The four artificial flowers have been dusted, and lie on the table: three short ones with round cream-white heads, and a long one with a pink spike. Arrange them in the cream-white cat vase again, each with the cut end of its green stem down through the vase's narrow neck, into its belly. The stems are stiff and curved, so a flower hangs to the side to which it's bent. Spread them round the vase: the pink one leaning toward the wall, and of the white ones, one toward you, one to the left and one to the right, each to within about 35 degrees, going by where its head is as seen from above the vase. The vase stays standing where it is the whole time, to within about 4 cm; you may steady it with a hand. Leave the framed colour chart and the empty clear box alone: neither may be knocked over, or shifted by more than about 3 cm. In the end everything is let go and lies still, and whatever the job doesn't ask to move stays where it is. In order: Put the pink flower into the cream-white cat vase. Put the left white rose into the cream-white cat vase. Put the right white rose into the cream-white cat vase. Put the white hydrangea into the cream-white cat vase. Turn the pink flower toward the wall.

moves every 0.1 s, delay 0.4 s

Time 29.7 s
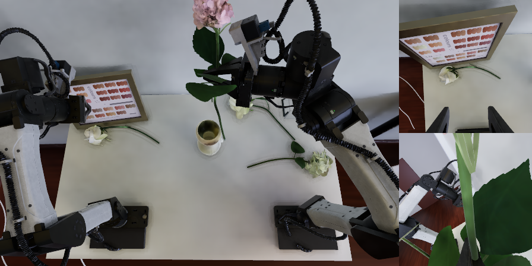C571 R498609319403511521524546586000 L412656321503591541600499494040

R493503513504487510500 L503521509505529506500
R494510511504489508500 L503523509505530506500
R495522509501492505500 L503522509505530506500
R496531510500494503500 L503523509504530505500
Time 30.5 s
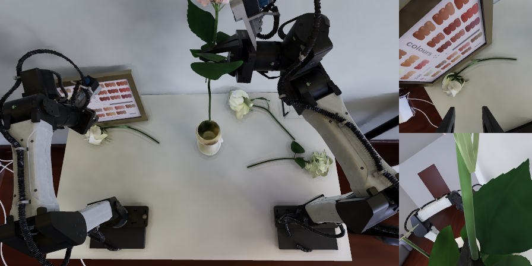C571 R496607327400492501497543590000 L411674323510593534585510449032

R498551508496501500500 L503529508502529505500
R498555508496501500500 L503529507503529504500
R498543508496501500500 L503520505503522502500
R498543508496501500500 L503520505502521502500
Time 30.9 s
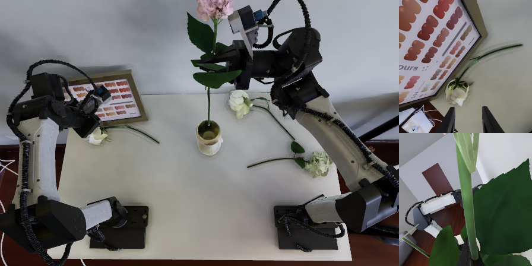C571 R496616327400491497494544590000 L411683324513594531568514428032

R498546507496501500500 L503521505502522502500
R499543507496501500500 L504520503501519501500
R498548507494501499500 L504523503500520501500
R499550506495501500500 L504524504501522502500
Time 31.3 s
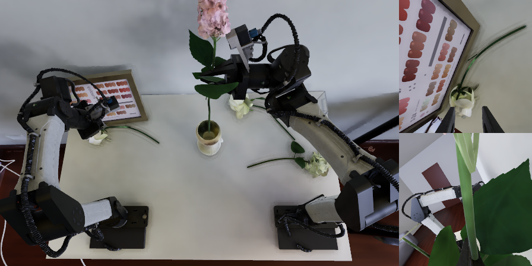C571 R495627327400491497493546588000 L411691325514595527550517415032

R499544504495501500500 L504520503501519501500
R499548504494501500500 L505523502500520501500
R500546503495501500500 L505523503500521502500
R500542502495501500500 L505522502500518501500
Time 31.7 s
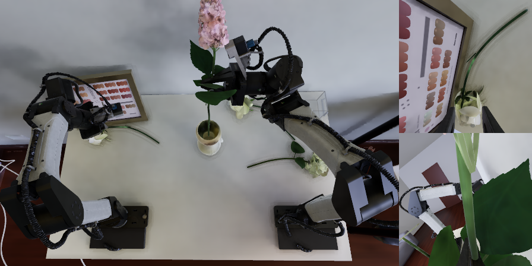C571 R495637328401490497493547588000 L411697327515596525531520407032

R500541502495502500500 L505516499500513500500
R500537501495502500500 L504507498500508499500
R500535500495502500500 L504503498500505498500
R499532501495502500500 L505503497499504498500
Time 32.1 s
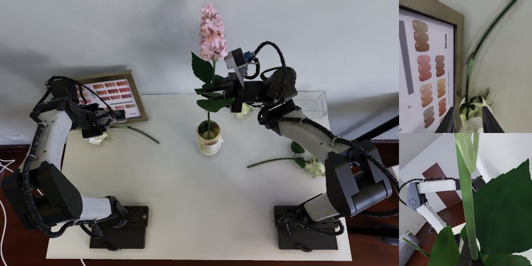C571 R495648328401490497493550586000 L411704328516596523514521403032

R499526501495502500500 L505503497498503498500
R499524501495502499500 L505503496498503498500
R499524500495502499500 L504503496498502497500
R498526500494502499500 L504502498
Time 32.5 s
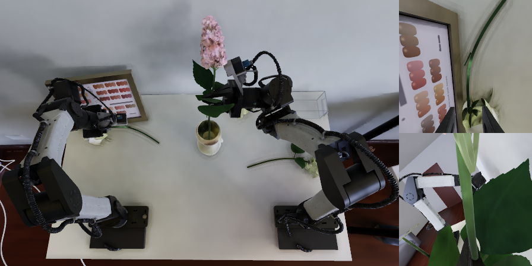C571 R495656327401490497492551585000 L410706329516596523507522403032

R498528500494502499500 L504502498
R498528500493502499500 L503501498
R498527500493502499500 L502500498
R498523500494502499500 L501500498
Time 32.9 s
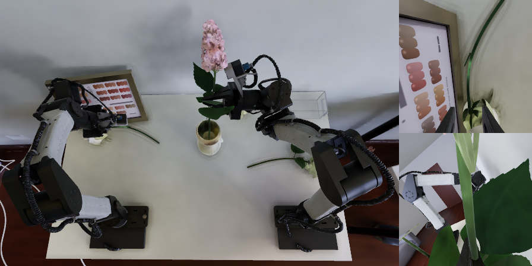C571 R496658327401489497492551586000 L411706329516596523505522403032

R498521501494502499500 L501500498
R498519501494502499500 L500500498
R498519501494502499500 L500500498
R498519501494503498500 L500501498
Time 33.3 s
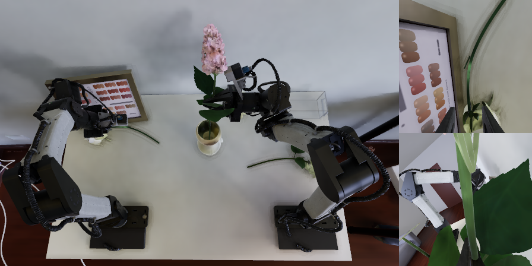C571 R496661327401489497492552585000 L411706329518596523504522403032

R498519501494503498500 L500501498
R499516502494502498500
R498511502496501499500
R498506501
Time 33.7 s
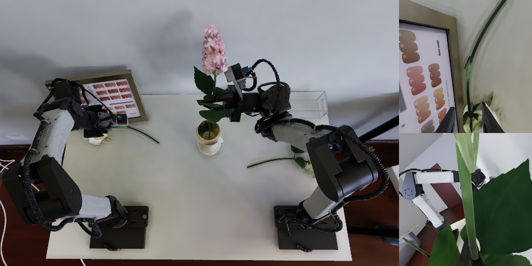C571 R496662327401489497492552585000 L412706329518596523504522403032

R499504501
R499504500
R499504501
R500504500
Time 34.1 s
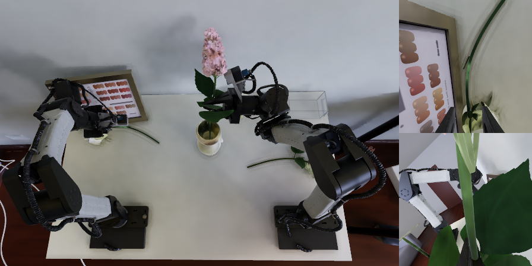C571 R496665327401490499494555583000 L412706329518596522504522402032

R500504500
R500504500499500499514 L501507501500500501493
R500504500499500499514 L502515502500499501493
R500503500499500499532 L502523504
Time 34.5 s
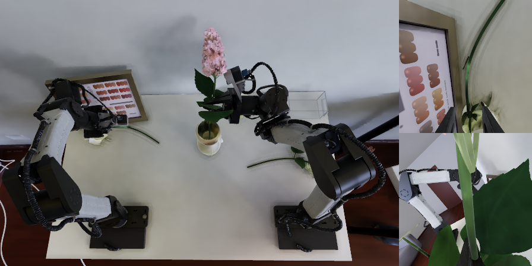C571 R496665327401489500494555583000 L412706328518596522504521402032

R500497499501500500523 L502527510503499501500
R507495499502500501511 L502525515505499502500
R514495499 L502523519506499502500
R527497499 L501518520507499502500
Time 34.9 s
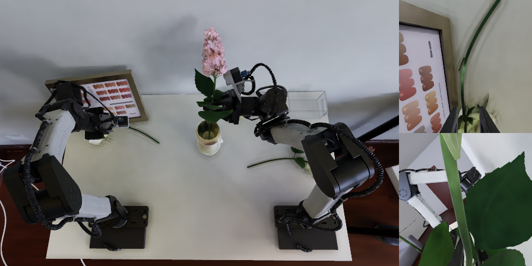C571 R496667327400490500495557582018 L412710327519596519505519402025

R538495498504499501500 L501515520507499502500
R538493493505498498500 L500510517506499502500
R531491485507497495500 L501507516506499502500
R519488478509496493500 L500503514505498502500
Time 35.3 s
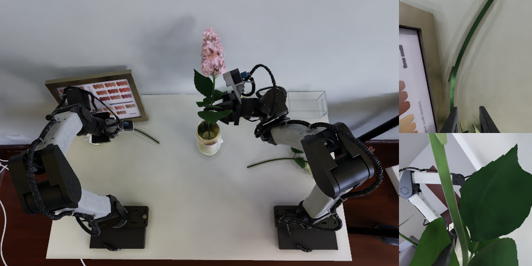C571 R497669327400491501496559581035 L414719326520597517504516401025

R511487477509496492500 L500502511505498502500
R507493480507496491500 L499500510504499502500
R505500482504497490500 L499500509504499502500
R504502482503497490500 L499499509504499502500
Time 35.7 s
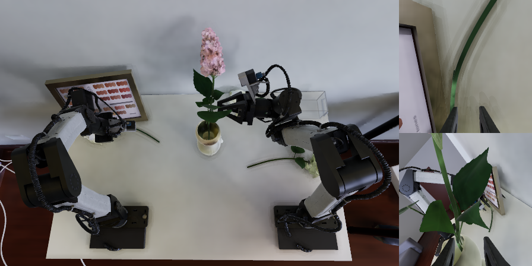C571 R507671328400495504500560580035 L414723329520596519504518402025

R503499481504497490500 L499499510504499502500
R502495481505497490500 L499500508503499502494
R501490482507498490500 L498500506502499502494
R501489482507497490500 L498501504501499501491
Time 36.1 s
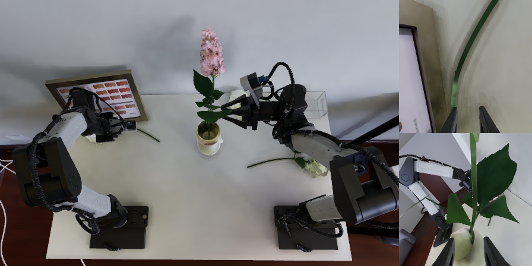C571 R509670323400503503504554584035 L414723329520596520505519402025

R502489483507497489500 L498501502500500501494
R502489484506497490500 L499501501499500501492
R503489484505497491500 L499500501499500501494
R503488487505498495500 L499499501500500501494
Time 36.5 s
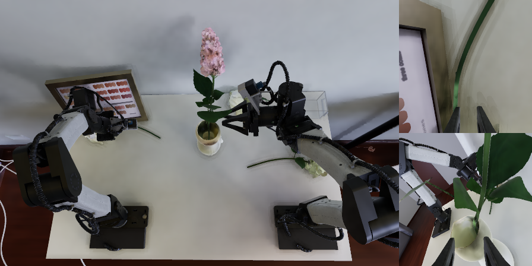C571 R509671318401514502509552585035 L415723331519596522505522402018

R502486491504498498500 L499498502
R501484494504498501500 L499498503501500500495
R500481496505498502500 L499499502
R499479497506498503500 L499498502
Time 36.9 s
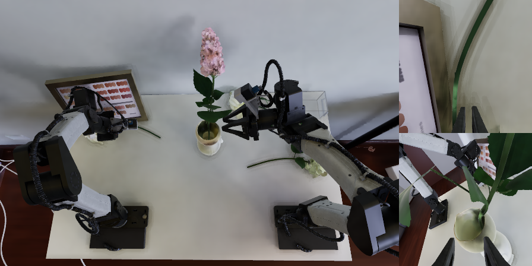C571 R510672315403526501514549586035 L414724331518596522505521402007

R499478497506497504500 L499498502
R499479497505497504500 L499491502
R499486497503498503500 L499484502
R500493497501498502500 L503471502503501501500
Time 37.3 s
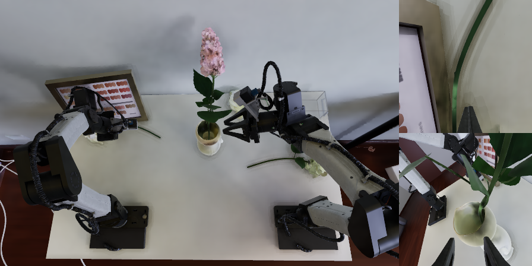C571 R510674313405530501516549586035 L414724331518596521505521402000

R500498497 L507461497504501503500
R500500498 L514453493507503505500
L518449492509504507500
L517453491509503507500
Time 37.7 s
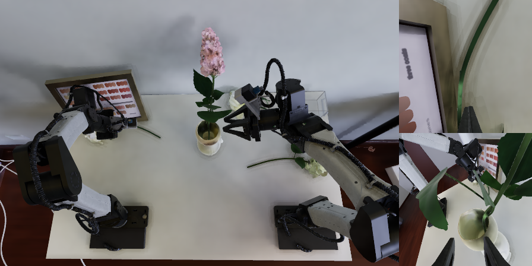C571 R510669313404527502514544589035 L414722333518596523505522403000

L517456490509502508500
L516457490510502509500
L516457490512502509500
L515456491513502509500
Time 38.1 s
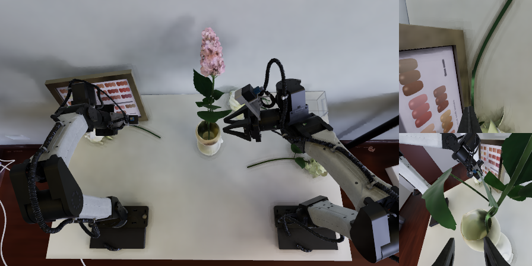C571 R510669313404526500513545589035 L419709333514594531499532405000

L515456491514502510500
L514459492513501510500
L513457493514501510500
L512455494516501509500
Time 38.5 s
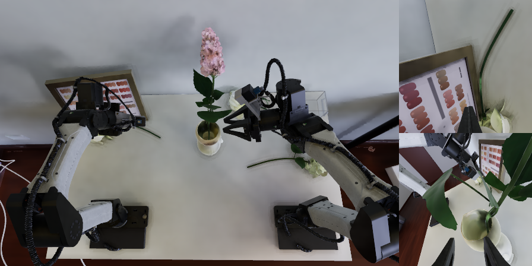C571 R510668313404526500512545589035 L426697331509591542490542410000

L510457494515501509500
L511455493516501509500
L511454493517500509500
L510456493517500509500
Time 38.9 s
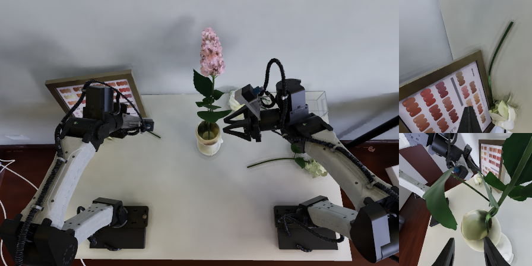C571 R510668313404526500512545589035 L433687329504586551481551416000

L509454493518500508500
L509452493518499509500
L507454493518499508500
L508452493519499507500
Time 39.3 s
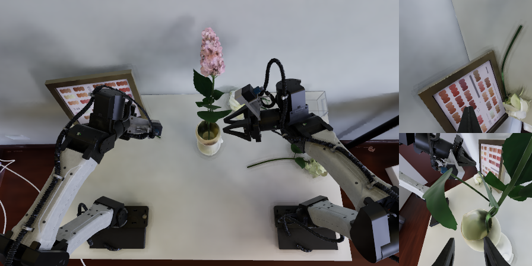C571 R510668313404526500512545589035 L441675327501577564470561427000

L506452492519499507500
L506453492519499507500
L507451492519499507500
L507450491520499507500
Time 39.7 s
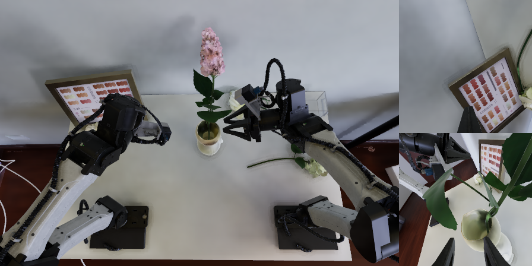C571 R510668313404526500512545589035 L449664325500567574459568439000

L507452491520499507500
L508453491520499507500
L510452491520498507500
L511451492520498506500
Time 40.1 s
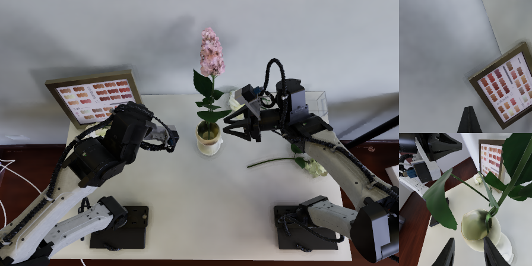C571 R510668313404526500512545589035 L456653322500555583451573452000

L506460497516497503500
L503467499514496503500
L503469498513496502500
L506468496513497501500
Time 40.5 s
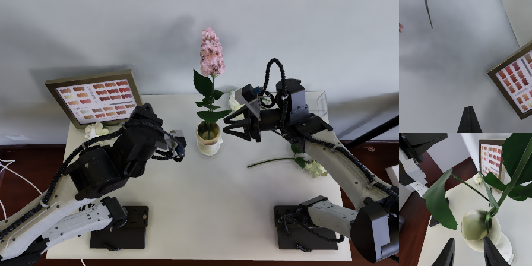C571 R510668313404526500512545589035 L463643318502542591442574466000

L505470497512497500500
L502472498511496499500
L500475499510496498500
L500476499509497498500
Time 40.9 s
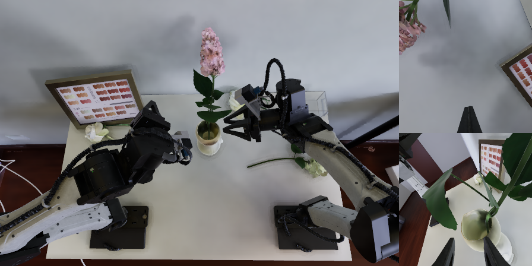C571 R510668313404526500512545589035 L466638316501534594438574474000

L500477499508497498500
L500478498508497498500
L501478498507497498500
L498481499506497497500
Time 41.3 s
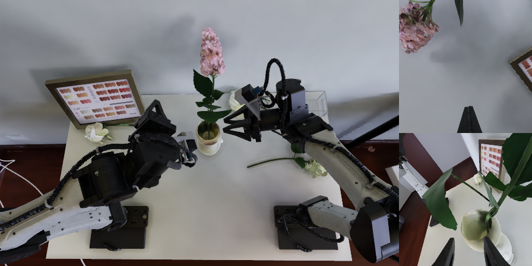C571 R510668313404526500512545589035 L470633315501528596435573480000

L496483500506497497500
L495486501505497497500
L495487501505497497500
L495488500504497497500
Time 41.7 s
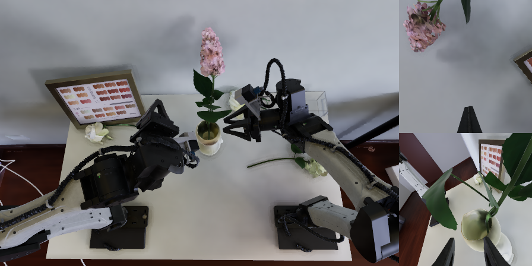C571 R510668313404526500512545589035 L472631314501524597434573483000

L494488500504497496500
L495490500503498497500
L496492500502498497500
L496494499
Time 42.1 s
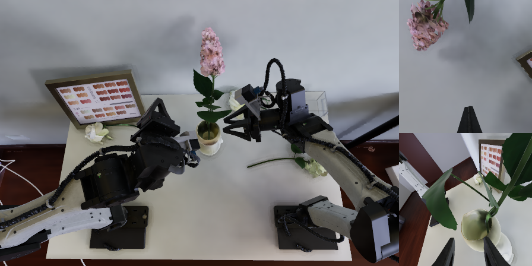C571 R510668313404526500512545589035 L472629314501523597434573484000

L497495499
L498496499
L499497499
L499499499
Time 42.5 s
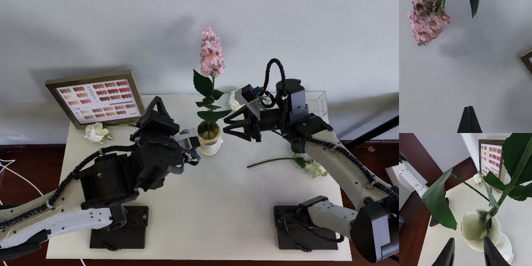C571 R510669313404526500512545589035 L471628314499520598435574484000

hold
hold
L500502500
L500502500
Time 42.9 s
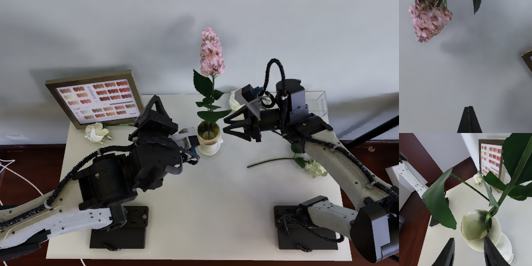C571 R510669313404526500513545589035 L471626314499519598436575485000

L500502500
L500502500
L500502500
L500502500
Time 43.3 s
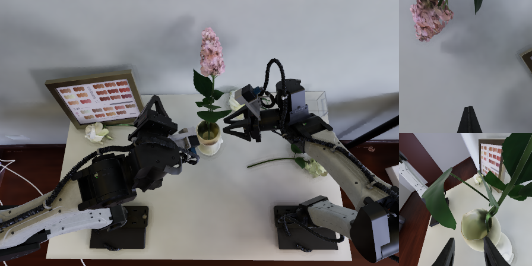C571 R510669313404526500513545588035 L471626314499519598436576485000

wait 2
L497511503497500501532
L494520507493500501532
L490534510488499501520
L487545513484499502500
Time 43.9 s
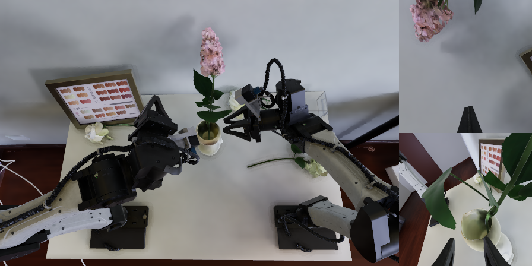C571 R510669313404526500513545588035 L471626314499519598436576484000

L491542510485500502500
L492547509483500502500
L492550508481500502500
L491552509481499502500
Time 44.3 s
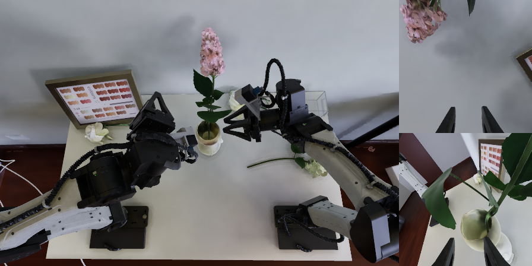C571 R510669313404527500513545588035 L469628315499523597437575481031

L491557509479499503500
L492560509478499503500
L493557508479499503500
L492558507478499503500
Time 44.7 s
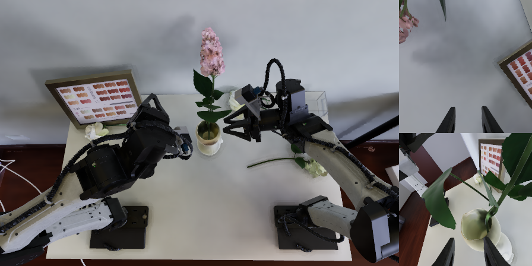C571 R510669313404527500513545588035 L464639319496538593439572468031

L492559506477499502500
L492554505478499502500
L491557504477499502500
L490558503476498502500
